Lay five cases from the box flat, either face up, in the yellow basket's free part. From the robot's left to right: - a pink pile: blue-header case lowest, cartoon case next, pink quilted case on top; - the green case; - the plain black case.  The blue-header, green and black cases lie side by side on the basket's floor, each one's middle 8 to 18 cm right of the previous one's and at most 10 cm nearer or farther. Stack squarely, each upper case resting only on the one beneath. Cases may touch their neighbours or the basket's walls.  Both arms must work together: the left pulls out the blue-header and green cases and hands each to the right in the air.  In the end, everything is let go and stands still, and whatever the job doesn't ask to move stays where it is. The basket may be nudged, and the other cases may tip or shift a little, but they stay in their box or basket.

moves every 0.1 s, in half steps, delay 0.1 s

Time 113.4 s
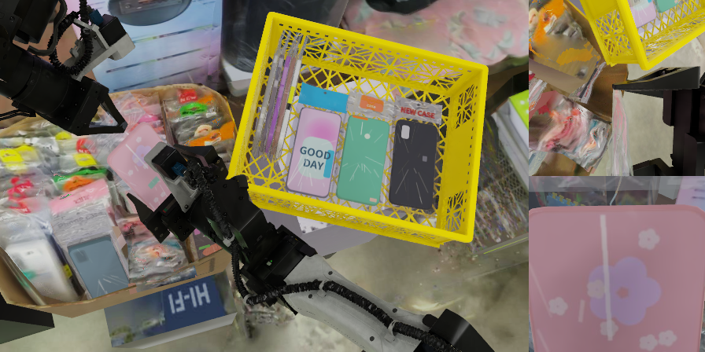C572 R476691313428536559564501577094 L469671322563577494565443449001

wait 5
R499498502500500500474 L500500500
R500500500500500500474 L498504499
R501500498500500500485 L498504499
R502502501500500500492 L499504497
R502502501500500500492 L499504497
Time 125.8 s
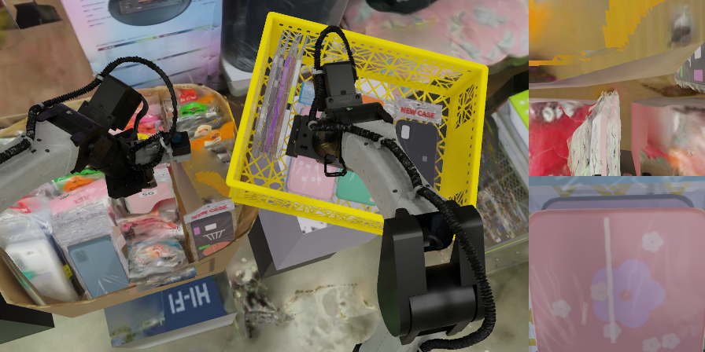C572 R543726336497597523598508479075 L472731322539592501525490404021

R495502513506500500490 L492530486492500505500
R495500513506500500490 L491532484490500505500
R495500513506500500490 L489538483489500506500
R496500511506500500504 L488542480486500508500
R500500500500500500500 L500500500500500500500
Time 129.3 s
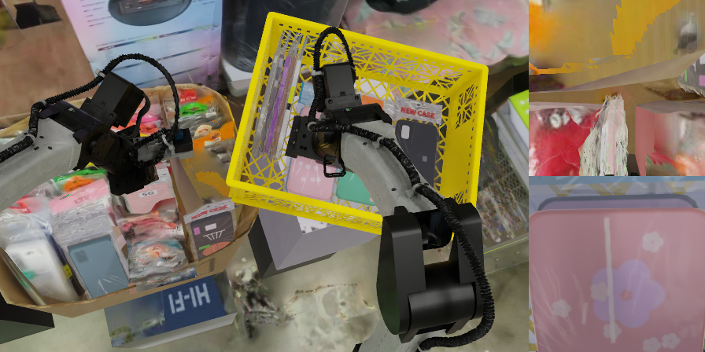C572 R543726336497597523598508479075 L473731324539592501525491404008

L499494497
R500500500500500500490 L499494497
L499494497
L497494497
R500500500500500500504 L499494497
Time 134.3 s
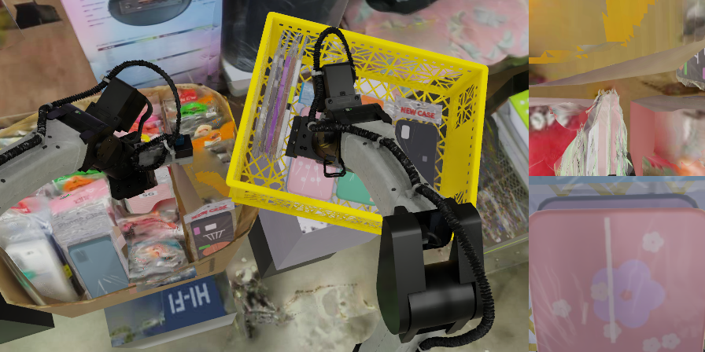C572 R543726336497597523598508479075 L472736322537593497525487404005

L501504498
hold
R500500500500500500490
hold
R500500500500500500504
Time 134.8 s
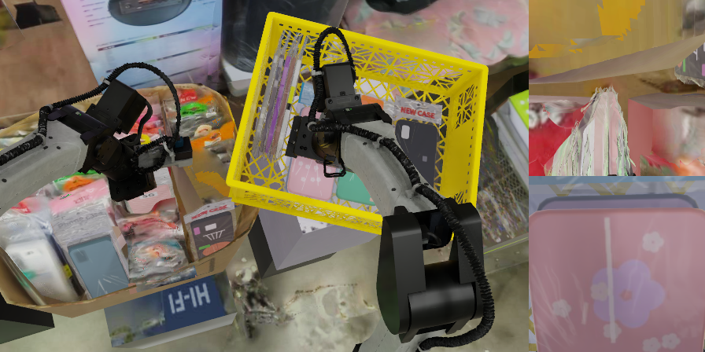C572 R543726336497597523598508479075 L472737321536593496525486404005

R500500506504500500500 L500500500503500499495
R501500513506500500500 L500500500503500497495
R501500513506500500490 L498502499505500498500
R501498515508500501490 L499502497506500496500
R499498514506500500514 L499498497506502496500
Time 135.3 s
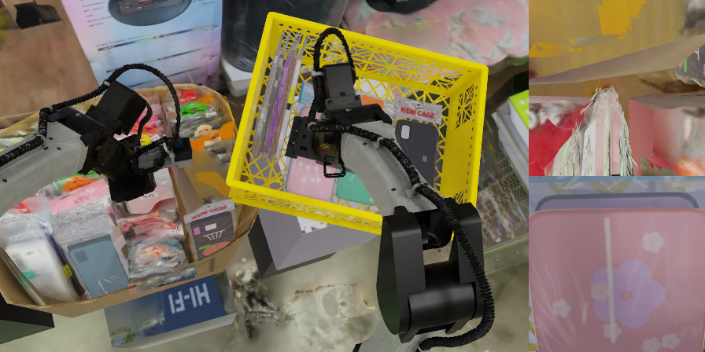C572 R543727336497597523598508479075 L472737321537593497525487404001

R499498514506500500511
R499498513506500500507
R499498513506500500500
R499496513506500500500
R499498513506500500500
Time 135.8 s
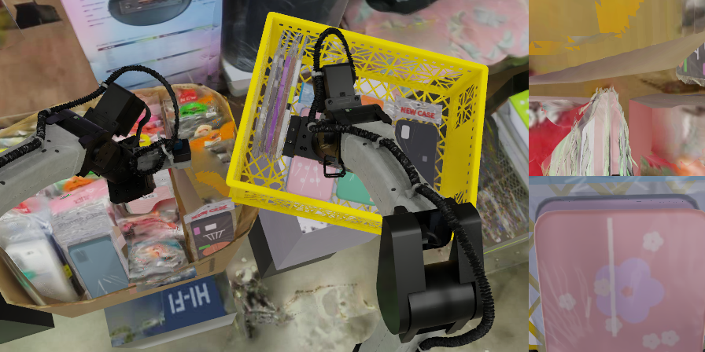C572 R543727336497597523598508479085 L472737321537593498525488404001

R499498513506500500500
R499498513506500500500 L502482501
R499498513506500500500 L501464503
R500476511506500500500 L500432506
R501456509506500500500 L500398511
R506412502513500499500 L501364513506500496500
R510370497520500497500 L500340517509500493500
R509334493533494498510 L490322513508498490500
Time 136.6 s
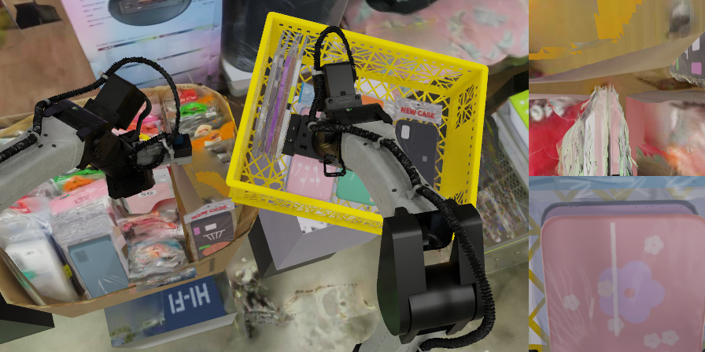C572 R543724336497597525598508479085 L472730322536593496524487404001

R507320492539488498509 L480318507507498488500
R507372492529490496506 L480360503506498490500
R501418492522486498500 L479374498505498487500
R493450491518480498500 L481378495505498487500
R489454489521476502500 L482368497504498484500
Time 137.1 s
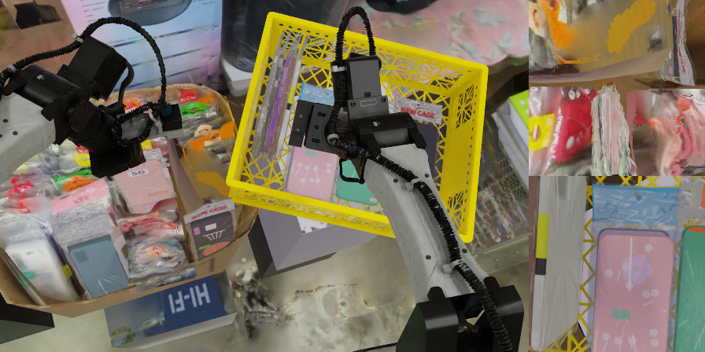C572 R543702335494591541598512487094 L470710324539592498525488404001

R480446490528470505500 L485352494501490481500
R472438500535466509500 L489346489494482476500
R474444507533470509500 L492370486493482478500
R470442510537468510500 L495390481486474480500
R469440509541464512500 L499406476477466482500
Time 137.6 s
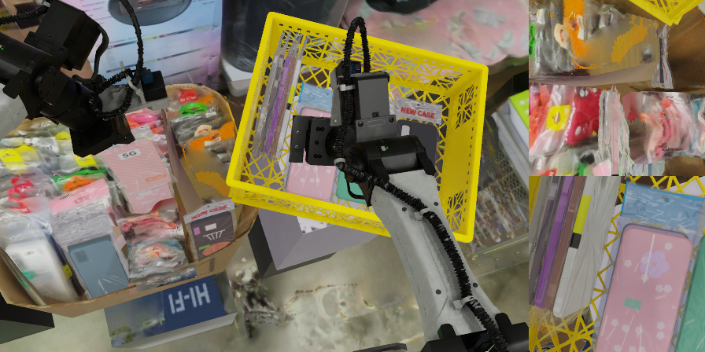C572 R540698332485587548599515505094 L468693326546589499530484406001

R466434506544460513500 L503408475473460481500
R463426507548456514500 L505406481469456479500
R454422503550456515500 L505416481467454481500
R446424496550454515500 L505418481465454480500
R430428481548458514500 L505430483464458482500
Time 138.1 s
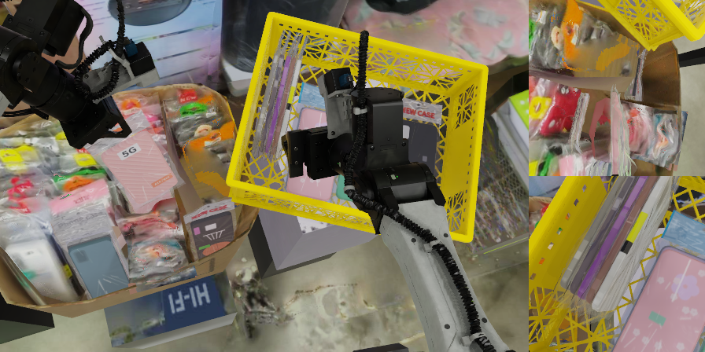C572 R535694330467576556594519530094 L469682325552585498547469418001

R420430469546462514500 L505438483466460482500
R419434464544466513500 L503446486469464486500
R418434462542470512500 L503450486471466487500
R423436461541474512500 L504448489473468485500
R420438458540476513500 L504448489473468485500
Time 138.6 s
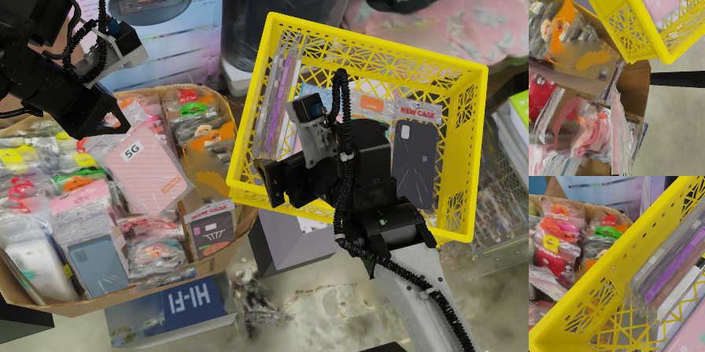C572 R522690321451564559584516552094 L469675323558582496561454435001

R447444477532486510500 L504456491480476486500
R450444479532490512500 L503464493485484488500
R449444478534492513500 L502470494491490490500
R434444461535488514500 L500472496495492492500
R453444477531494514500 L501472496497494492500
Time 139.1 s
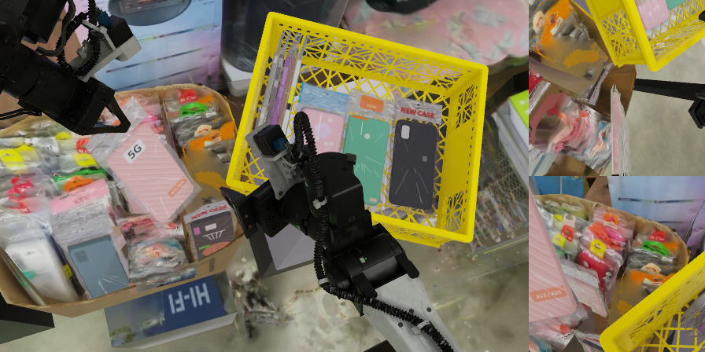C572 R507688310439555557573511568094 L470673323560580495565447446001

R455440483530496516500 L501472498498494493500
R455442484530498516500 L499472497498496493500
R447446477530496516500 L501472498498496493500
R452444479528496517500 L501472498498496493500
R474444496525502518500 L499472497498496493500
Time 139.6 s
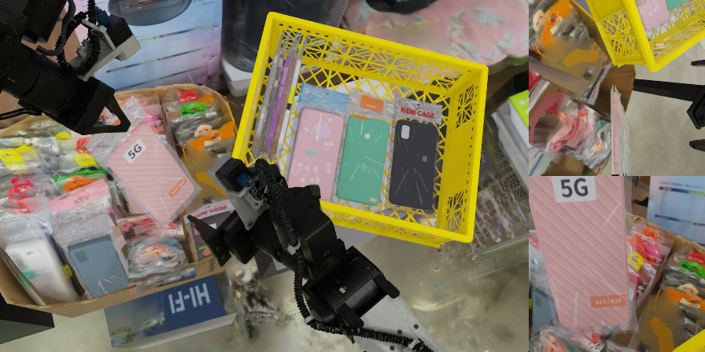C572 R498687303432549555565505575094 L470673323560580495566446447001

R478446507521504519500 L500474496498496493500
R476452508519504518500 L500474496498496493500
R472454506519502518500 L500474496498496493500
R474464507516502515500 L500474496499496491500
R477468508514504514500 L500474496499496491500
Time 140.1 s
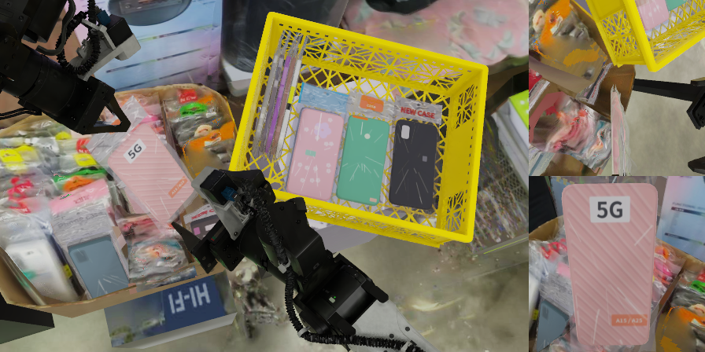C572 R493685301429543556563502578094 L470673323560580494566446447001

R479468509514504514500 L500474496498496493500
R478466507514504514500 L500474496498496493500
R480468507512504513500 L500474496498496493500
R484466509512504513500 L499474497498496493500
R490466509510504513500 L499474497498496493500
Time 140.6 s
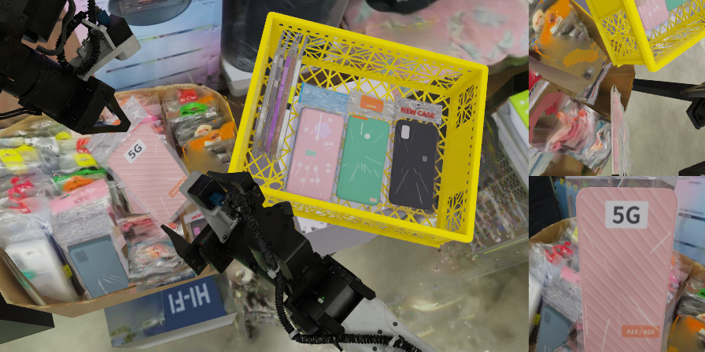C572 R489685301428541556562500579094 L470673323560579494566446447001

R495466509510506513500 L500474496498496493500
R495466509508504512500 L499474497501496492500
R495468507508504512500 L499474497501496492500
R495468507508504512500 L500474496498496493500
R496468509508504512500 L498474495498496493500
R497468507508504512500 L498474495498496493500
R497468507508504512500 L499474497498496493500
R497468507508504512500 L499474497498496493500
R497468507508504512500 L499474497501496492500
R497468507508504512500 L499474497501496492500
R496468509508506512500 L499474497498496493500
R496468509508506512500 L500474496498496493500
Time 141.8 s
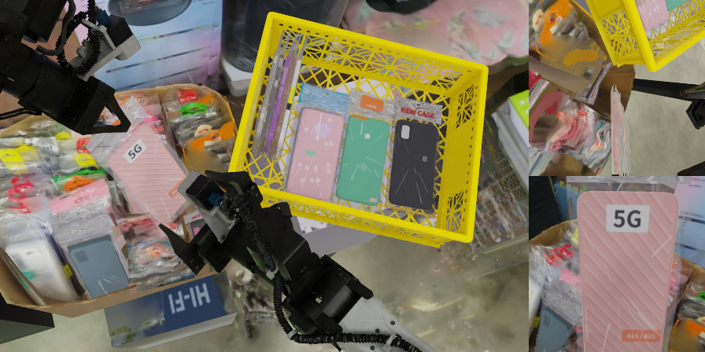C572 R488685301428540557562500579094 L470673323560580494566446447001

R497470507506504511500 L500474496498496493500
R496474505505504510500 L499474497501496492500
R497476503505504508500 L499474497501496492500
R497476503505504508500 L499474497498496493500
R497476503505502508500 L498474495498496493500
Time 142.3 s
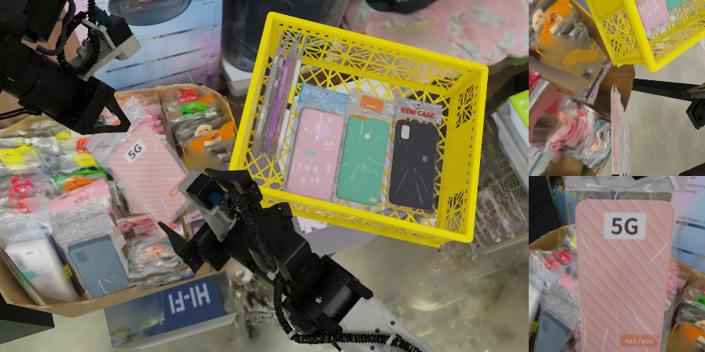C572 R488684301428538558562500578094 L470673323560580494566446448001

R499476504505502508500 L500474496498496493500
R499476504505502508500 L499474497501496492500
R498476506505504508500 L499474497501496492500
R498476506505504508500 L500474496498496493500
R498476506505504508500 L498474495498496493500
R499476504505502508500 L498474495498496493500
R499476504505502508500 L499474497500498494500
R499478504503502508500 L499474497501498492500
R499480504503502508500 L499474497501496492500
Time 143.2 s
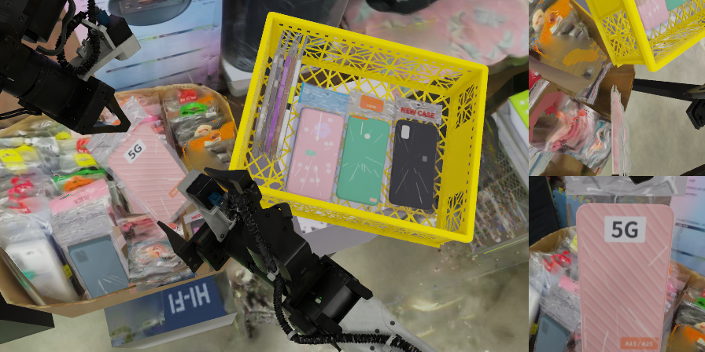C572 R488684301428538558562500578094 L470673323560580494566446448001

R499480504503502508500 L499474497501496492500
R485494516503502508500 L499488497500498496500
R472510528505502508500 L498504495498500499500
R459524538503502508500 L498504495
R459522540505502510500
R469500531508502512500 L499488502
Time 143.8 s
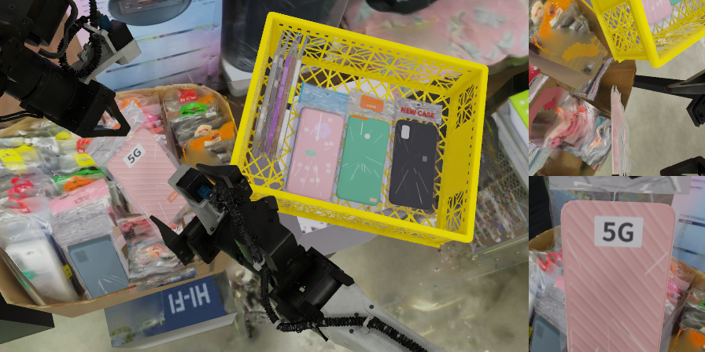C572 R484690305428539558563500578094 L470675322559580492567446449001

R470486527509502514500 L499486502
R471482525509502514500 L499486502
R473488526508502512500 L499486502
R473486524506502511500 L499486502
R474476522508502512500 L499486502
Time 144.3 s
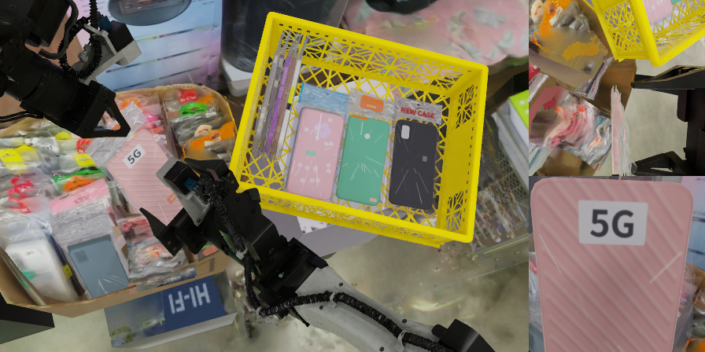C572 R480695309428538558563500578094 L470675322559580492567445449001

R475472520508502512500 L499486502
R475470520508502512500 L499486502
R474468522508502512500 L499486502
R474466522508502512500 L500486500
R475466520508502512500 L500486500
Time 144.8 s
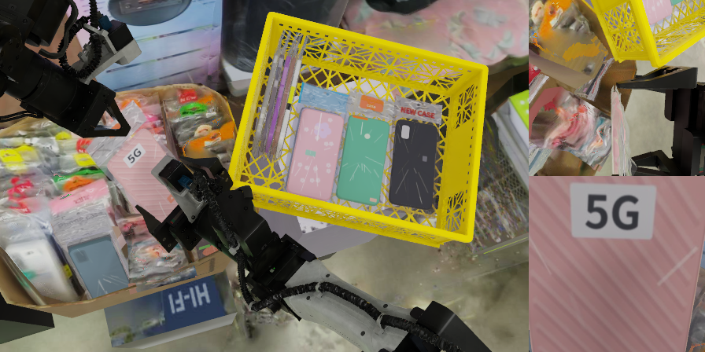C572 R478698311428538558563500578094 L470675322560580492567446449001

R480464518506502511500 L500486500
R483464515507502509500 L500488500
R484462513507502509500 L500488500
R485464511507502509500 L500488500
R485466511507502509500 L500486500
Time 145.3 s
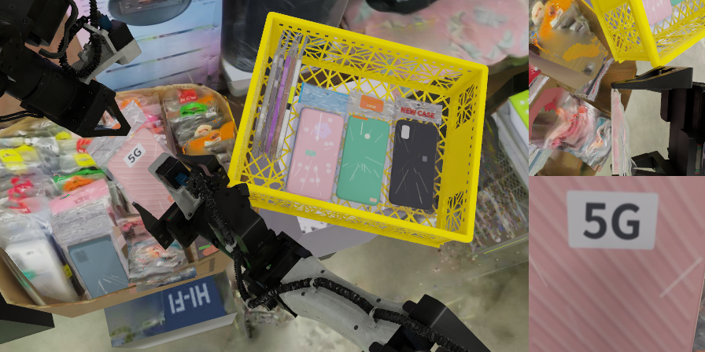C572 R477698312428537558563500578094 L470675322560580493567446449001

R485466511507502509500 L500488500
R487466512505502508500 L500488500
R487468512505502508500 L500488500
R487468510505502508500 L500488500
R487468510505502508500 L498488499
R487468510505502508500 L498488499
R487468510505502508500 L500488500
R487468510505502508500 L501488498
R487472510505502508500 L501488498
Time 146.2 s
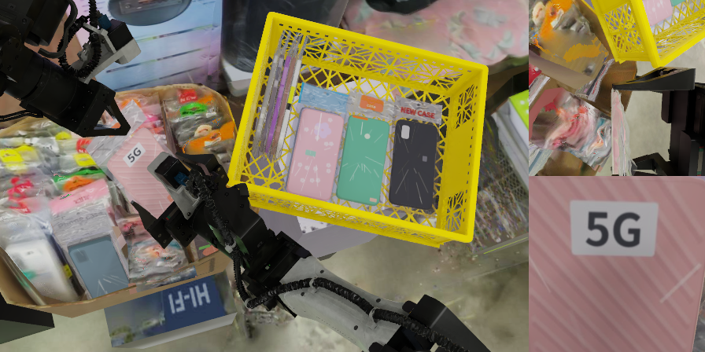C572 R476697312427535559563500578094 L470675322560580493567446449001

R493482508502500505500 L501488498
R497492503 L501488498
L501488498
L501488498
L501488498
L501488498
L501488498
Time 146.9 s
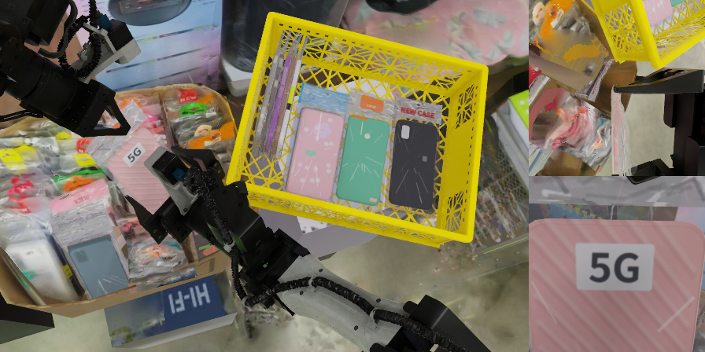C572 R475693313427532560563501577094 L470675322560580493567446449001

L501488498
R502504501 L501490498
R502504501 L500490500
R502504501 L500494500
R502504501
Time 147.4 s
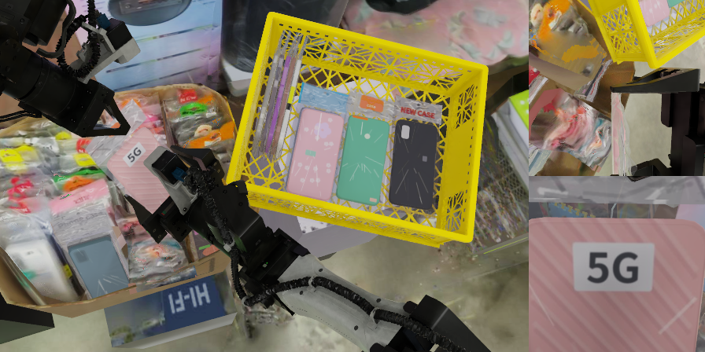C572 R475693313427532560563501577094 L470674322560579493566445449001

R502506501
R502502501500500500474 L498500499
R500500500500500500474 L499504497
R500500500500500500485 L499504497
R502500501500500500491 L496506494
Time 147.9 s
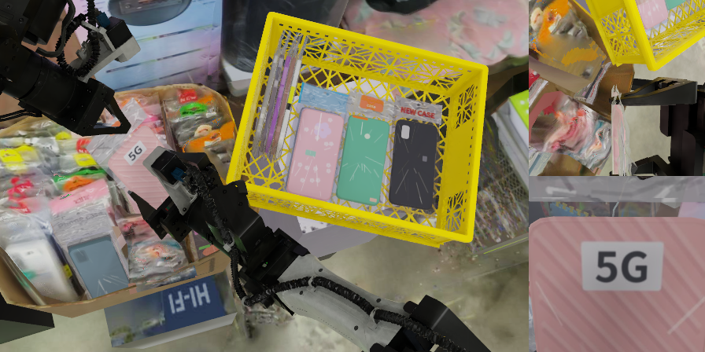C572 R475693313426531560563501578077 L470673322561579494566445448001

R502500501500500500492 L498506495
R502502501500502500492 L498506495
L498506495
L498506495
L498506495
L498506495
L499506497
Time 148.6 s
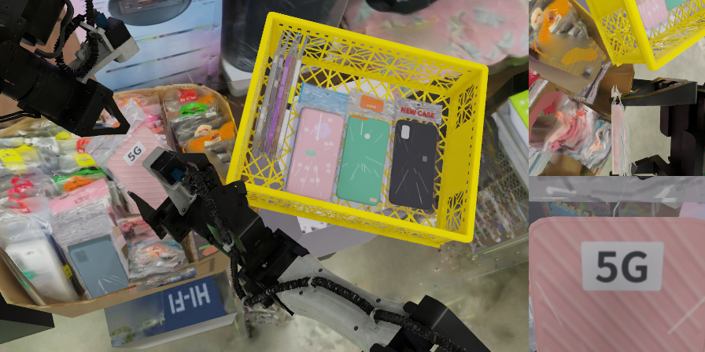C572 R474693313426531559563500578077 L470673322561579494566445448001

R503500503 L499506497
R503502503 L499506497
L499506497
L499506497
L499506497
L499506497
L499506497
L499506497
L499506497
L499504497
L499504497
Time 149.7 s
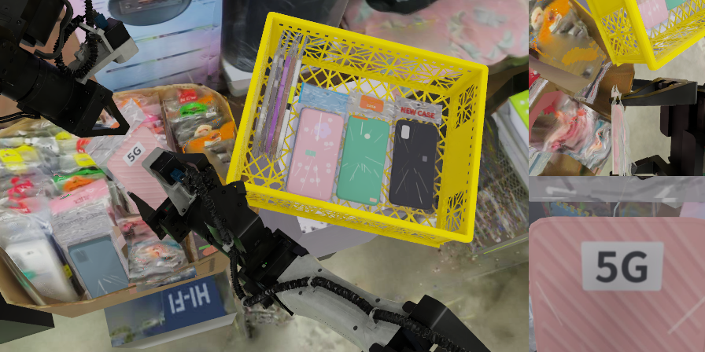C572 R474693313426532559563500578077 L470674322561579494566445448001

L499504497
L501504498
L499504497
L499504497
L499504497
L499504497497500503534
L499504497497500503534
L501504498497500501522
R498498495
R498498495
R498498495
R506484507495496492490 L476488489501498498540
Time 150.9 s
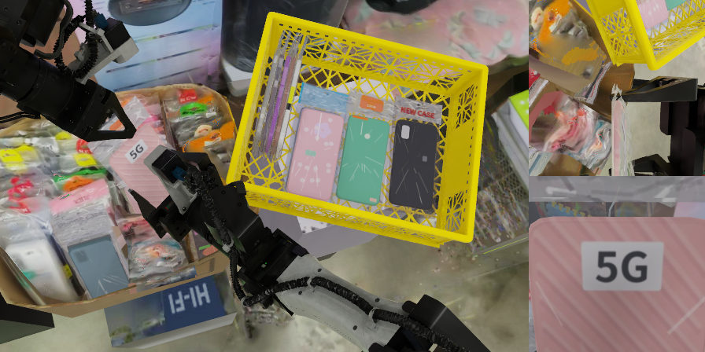C572 R475693314427532561565501576077 L470674322561579494566445448034

R516470519489500485490 L452474479506494496540
R523458530482502480490 L432460471510490491540
R529456531481508482490 L426462465513492490521
R533470521481512482490 L432476459513494490511
R537490515477516482490 L438494456510498491500
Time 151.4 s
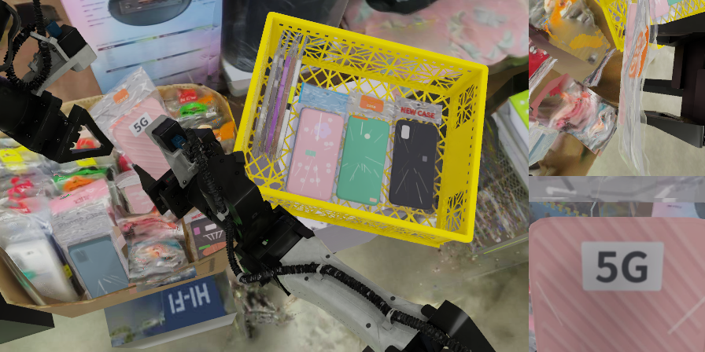C572 R477687321433538564569502572076 L458669315563578500567445451093

R532500506481512484490 L460504476508500495500
R534496513483518489490 L461506478508502495500
R534494518485522490490 L457508473508502495500
R536490525486526492490 L441512458507500494500
R529490520490520494490 L456504470508500495500
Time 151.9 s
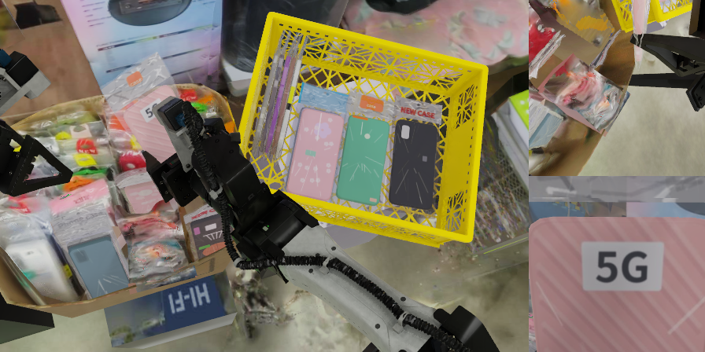C572 R481685325443548567577504563076 L447669307565576503567444451093

R536498529486528492490 L481498484506504496500
R541504538481534488490 L501500498501506496500
R548500549477542487490 L504506501
R555500551477548487490 L503506503
R561504547475550486490 L503508503
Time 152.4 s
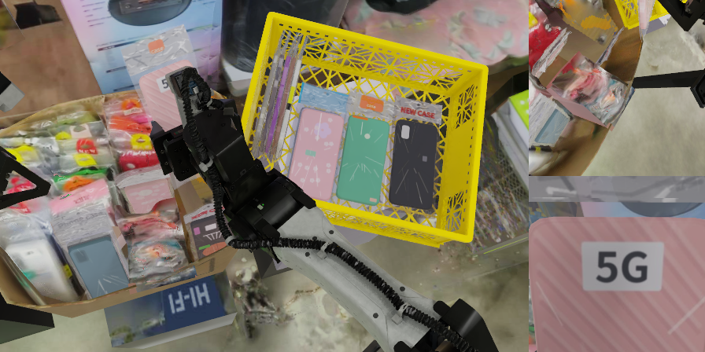C572 R486681334458552574589506546076 L442668304566574507566446447093

R564510544473550485490 L501508503
R565512542472550485490 L501508503
R566512541472550485490 L501508503
R570514536470550484490 L501508503
R576516532470550484490 L501508503
